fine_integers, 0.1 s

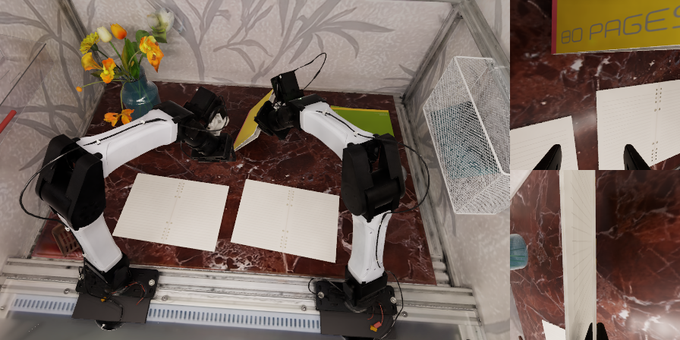R 447 -35 136, 40 48 -78, -24 -77 -60, 2. L 328 58 130, 19 -40 -89, -16 -91 38, 49. Camera -162 -43 860, 53 2 -85, 6 -100 2
44665,-3479,13604,-24695,4840,-4304,220,32769,5764,13044,27125,-1629,3136,4939

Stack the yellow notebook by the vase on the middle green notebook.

47773,-6695,15974,-23454,6684,-6475,0,28555,4794,10612,28203,-2801,1580,5680
